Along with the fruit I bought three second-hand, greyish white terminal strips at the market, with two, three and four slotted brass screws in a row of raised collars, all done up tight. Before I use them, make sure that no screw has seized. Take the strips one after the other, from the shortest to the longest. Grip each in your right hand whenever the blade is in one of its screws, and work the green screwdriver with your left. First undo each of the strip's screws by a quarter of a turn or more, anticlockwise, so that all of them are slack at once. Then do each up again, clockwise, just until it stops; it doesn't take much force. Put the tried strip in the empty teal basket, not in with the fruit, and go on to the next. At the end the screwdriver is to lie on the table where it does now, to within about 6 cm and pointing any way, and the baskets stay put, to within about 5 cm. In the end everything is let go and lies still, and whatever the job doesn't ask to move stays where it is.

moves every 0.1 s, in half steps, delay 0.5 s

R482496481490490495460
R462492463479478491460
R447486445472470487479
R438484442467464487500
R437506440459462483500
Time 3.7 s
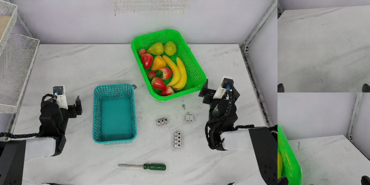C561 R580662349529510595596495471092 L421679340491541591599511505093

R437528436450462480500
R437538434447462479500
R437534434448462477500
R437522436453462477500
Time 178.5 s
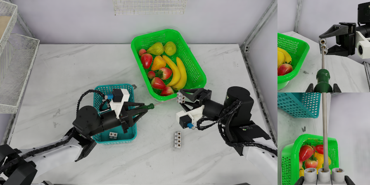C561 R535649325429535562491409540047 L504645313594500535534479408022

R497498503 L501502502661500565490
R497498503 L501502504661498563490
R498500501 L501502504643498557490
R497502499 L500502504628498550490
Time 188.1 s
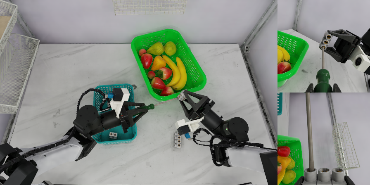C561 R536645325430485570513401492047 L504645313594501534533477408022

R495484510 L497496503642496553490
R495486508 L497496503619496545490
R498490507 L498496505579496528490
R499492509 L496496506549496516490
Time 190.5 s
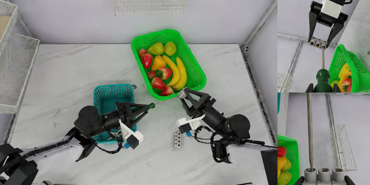C561 R536643326428484568511401489048 L505646312594503533503598480022

R489496498 L503498492485502493490
R487496494500494500490 L503498492490502495490
R486498492502494499490 L502498493494502496490
R489496493502494499490 L503498492
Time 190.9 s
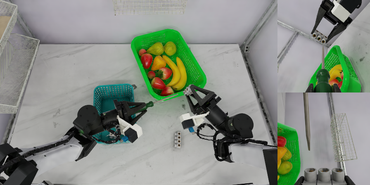C561 R543644330436485575512401490048 L503645313594503535515588454022

R493496494 L503498492
R496496495 L502498495
R496496495 L500498496
R496496495
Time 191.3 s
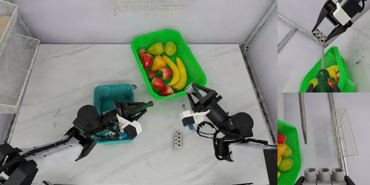C561 R543643331438485577513401491048 L503645313593503536518582446022

R497496497
R499496498
hold
hold
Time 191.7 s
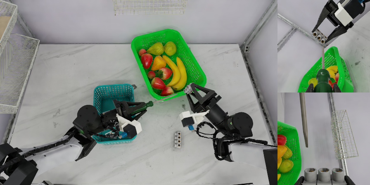C561 R543643331437485576513401491048 L503645313593503536519581445022

hold
R493500498491500505490 L473500512501492502490
R485502495481500512490 L445500525501484502490
R481508494473500514490 L427498532501478502490
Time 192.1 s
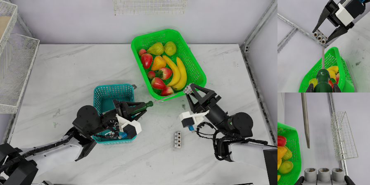C561 R542643330436485575513401491048 L503645313593502536519582445022

R485520499463504516490 L417494540503474501490
R489534504455506517490 L419498539501474502490
R490538508453506518490 L422504538499476503490
R490538508453506518490 L420506539499476503490
R488536509451508518490 L418506537497476503490
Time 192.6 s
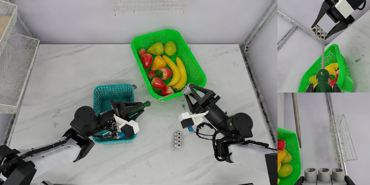C561 R539640328434484573517402493048 L497645316591502541522582447022

R489534506453508518490 L421506534497478503490
R489532504453506518490 L422504531497478503490
R489534504453506518490 L422506531497480503490
R489536504455506517490 L424510531496480501490
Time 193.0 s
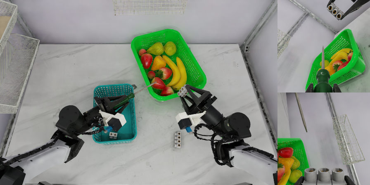C561 R536641327434489574524403507048 L486644321585501553529582451022

R485534501455506517490 L422510531496480501490
R485532501455506517490 L424510531496480501490
R487528500457506516490 L426508530496480501490
R487528500457508516490 L425508533496480501490
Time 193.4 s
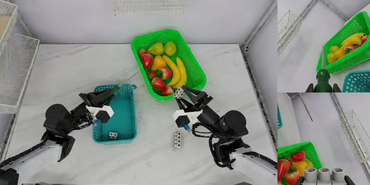C561 R532642326435498576533409526048 L471644328575501566537582457022

R485530499454508515490 L424508535496480501490
R485530499456508514490 L424506537496480501490
R485528499456510514490 L423504540498480501490
R486528497456510514490 L421496545501478502490
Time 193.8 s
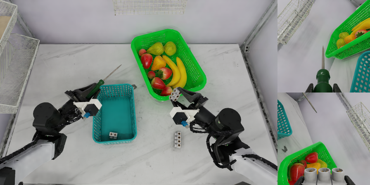C561 R529644325434505575540417540048 L459644333566501575542582462022

R486528497458510514490 L421494545501478502490
R486526497457512512490 L419490546503478501490
R486526497456514512490 L415490547503476501490
R485524495457514510490 L415492547503476501490
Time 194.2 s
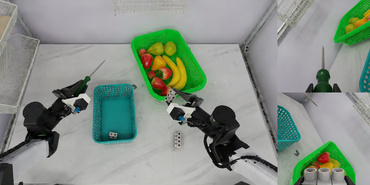C561 R525645324434513574547431555048 L445646338554503584548581467022

R483526494453516511490 L441490535503482503490
R478528491449518511490 L466488523503490503490
R475532490443520513490 L484488515503494503490
R475536490440520512490 L488490513
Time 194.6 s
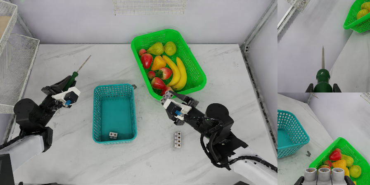C561 R521647323435522572553445565048 L433646344544503590551581472022

R478546491438522511490 L490490512
R477552490436524507490 L490490512
R475552486436526507490 L491492510
R473550485438528504490 L492498507
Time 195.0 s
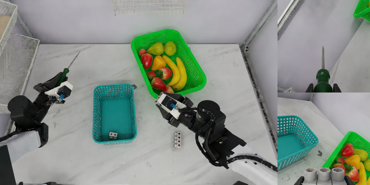C561 R516646321436530570559461571048 L427647347538503592553581475022

R475548484439532504490 L494504502
R475550484440534499490 L496506501
R476550481441536497490 L498506501
R477550483442538494490 L498506501
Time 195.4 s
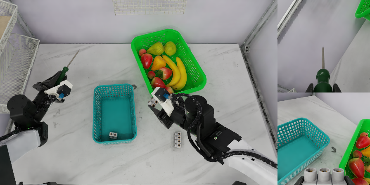C561 R510647320438543565566485573047 L427645348538502592552582477022

R478550481443540491490 L500504500
R480550480445542491490
R481552477446544488490
R480554475449546485490
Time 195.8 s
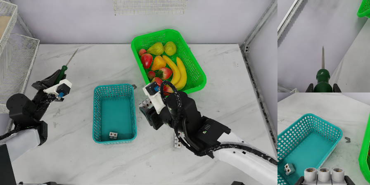C561 R501650318443558558576510565047 L426645348537502593552582478022

R480554475452548482490
R482554475455550478490
R484554474459552475490
R486554473463554471490
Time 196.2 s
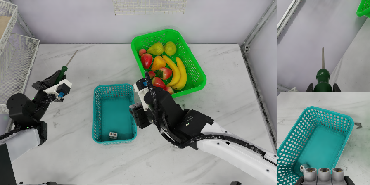C561 R494652316450569552583523550047 L426645348537503593552582477022

R489556472466556468490
R494558472468556465490
R504578482467552459490
R514596491467548453490
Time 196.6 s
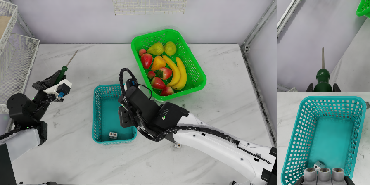C561 R483655313462581544592531524047 L426645348537503593552582476022

R534616500471534451490
R551626504473520452490
R562622505476510453490
R551584504484504463490
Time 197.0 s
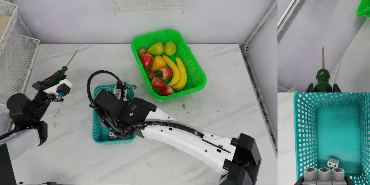C561 R472658311476589538596527498047 L426645348537503593552582476022

R545574506487504471490
R543570501490502474490
R540572500491500476490
R538574499492500478490
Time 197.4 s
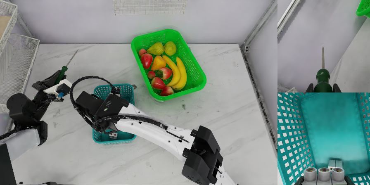C561 R470672312491595530598514484047 L426645348537503593552582476022

R540574498492500478490
R542572497492500478490
R542568497492500478490
R544566496492500478490
